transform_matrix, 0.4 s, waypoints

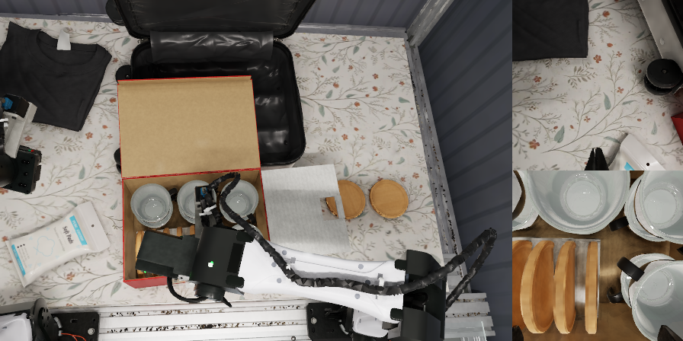R 131 -1 143, 31 2 -95, 10 -100 1, 93. L 292 306 182, 54 -15 -83, -26 -97 1, 0. Camera 1 7 886, 35 -13 -93, -4 -99 12
right matrix: 0.946 0.098 0.310 0.131 0.096 -0.995 0.020 -0.001 0.311 0.011 -0.951 0.143; gripper: 0.093
left matrix: 0.800 -0.261 0.540 0.292 -0.213 -0.965 -0.151 0.306 0.560 0.006 -0.828 0.182; gripper: 0.000

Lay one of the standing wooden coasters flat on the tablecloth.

right matrix: 0.931 0.082 0.354 0.138 0.078 -0.997 0.026 -0.001 0.355 0.004 -0.935 0.149
left matrix: 0.802 -0.262 0.537 0.292 -0.214 -0.965 -0.152 0.305 0.558 0.007 -0.830 0.182
